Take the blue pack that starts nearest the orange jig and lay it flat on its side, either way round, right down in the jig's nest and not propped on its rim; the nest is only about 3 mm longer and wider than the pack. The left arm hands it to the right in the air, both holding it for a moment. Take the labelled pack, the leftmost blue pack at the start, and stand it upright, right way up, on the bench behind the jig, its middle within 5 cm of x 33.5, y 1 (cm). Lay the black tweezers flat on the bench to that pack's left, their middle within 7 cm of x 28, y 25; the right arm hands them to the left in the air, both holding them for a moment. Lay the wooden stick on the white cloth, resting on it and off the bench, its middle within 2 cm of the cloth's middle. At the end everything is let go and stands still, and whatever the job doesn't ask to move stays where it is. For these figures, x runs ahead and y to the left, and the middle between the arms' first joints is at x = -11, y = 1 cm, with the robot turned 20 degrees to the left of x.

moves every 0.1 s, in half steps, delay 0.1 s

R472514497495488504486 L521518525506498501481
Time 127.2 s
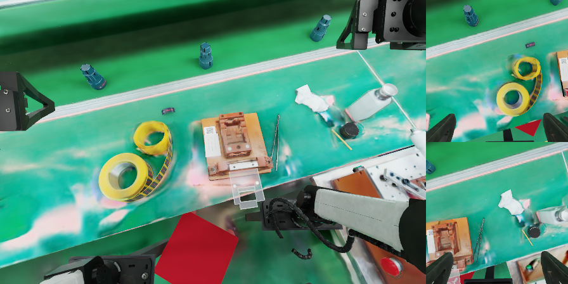C568 R574563326500589546600500500094 L430562292501588547600499499094

R445526494490474511486 L544536550512496502481
R405546491484456519492 L572558583523492503490
R374556486480442526500 L581556605536484505500
R358564482475434530500 L579546620548476507500
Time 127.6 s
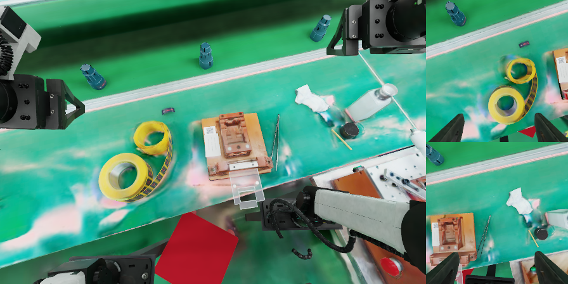C568 R566567326492591541599504511081 L440573298503589546600499495076

R354566482474432532500 L576536635556472505500
R361560482477434531500 L575534643559470504500
R367554483479438532500 L575542650555470502500
R396536487486452527500 L580548650554470501500
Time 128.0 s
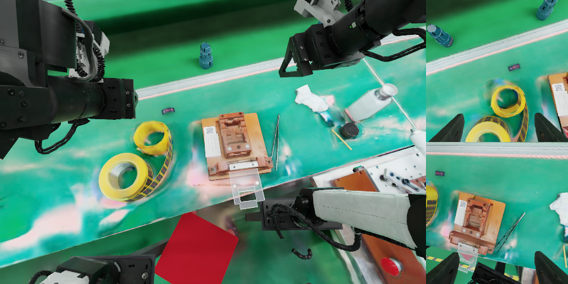C568 R545578324470593522589519541081 L456585314498580560600503499076

R421522491488464523500 L582546646554470501500
R453508491493478517500 L582542642556472500500
R469502491496486512500 L583538640557472498500
R479498489497490510500 L583540636557474498500
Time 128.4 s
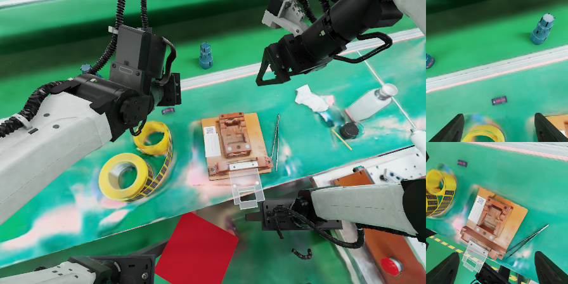C568 R535582323460591512580528553081 L471600333491569572600506506076

R481500488496492507500 L587536636557474498500
R483500489496492507500 L592520640560476497500
R486500488496492507500 L595506642564476495500
R488500489497494505500 L591504633560476493500
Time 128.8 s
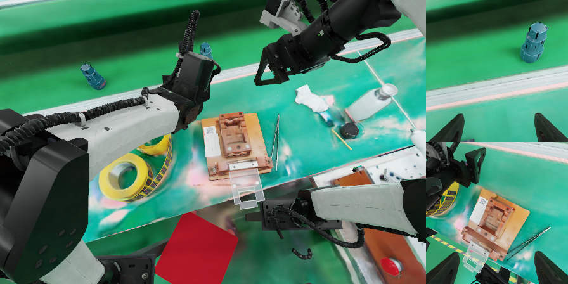C568 R534582323458590511579529555081 L486617351484556582599509513076

R493502492495496504500 L585512623555476495500
R497502494 L563504591545480496500
R498502495 L541498564535482498500
R502502496 L517482532525486500500
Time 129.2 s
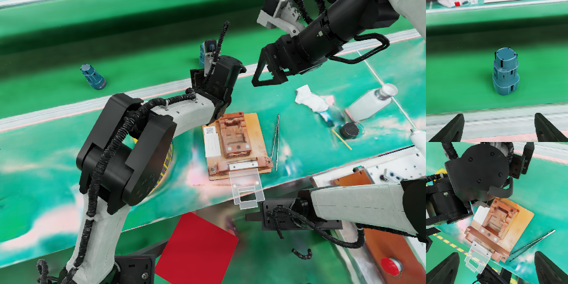C568 R532582323456589510576531556081 L500625369479539590598504521076

R502502496 L506472519521490499500
L502474510516492499500
L503480506512494499500
L503486504509494500500
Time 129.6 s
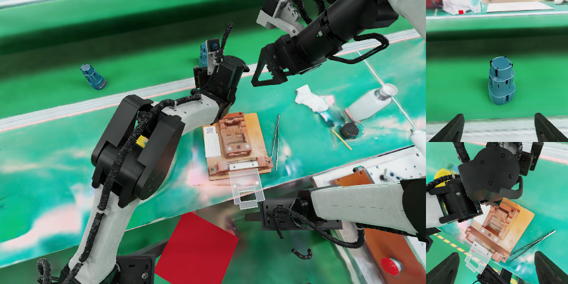C568 R532582323456589510576532556081 L501623371477533592597502524076

L503488504508494502500
L503490504506496501500
L504496502
hold
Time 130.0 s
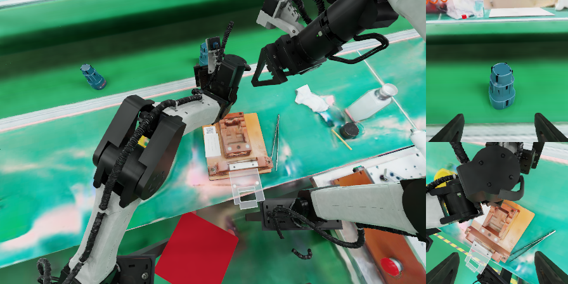C568 R532582323456589510576532556081 L501621372475530592597501526076

L500504500
L500504500
hold
hold
